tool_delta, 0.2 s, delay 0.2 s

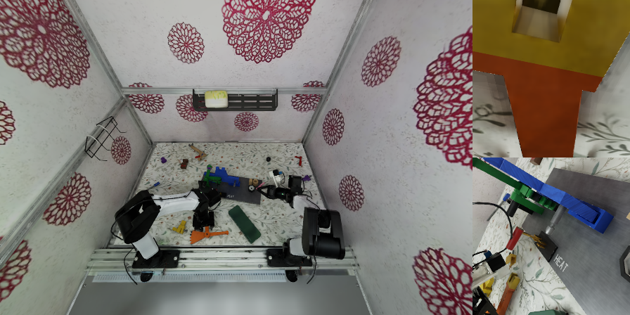R 124 761 412, -87 33 37, 47 78 42, 16. L -151 872 248, 7 96 -28, 99 -3 16, 40. Camera 887, 0 77 64, 100 0 0

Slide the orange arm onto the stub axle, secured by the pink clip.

R500500500500500500484 L500500500500500500460
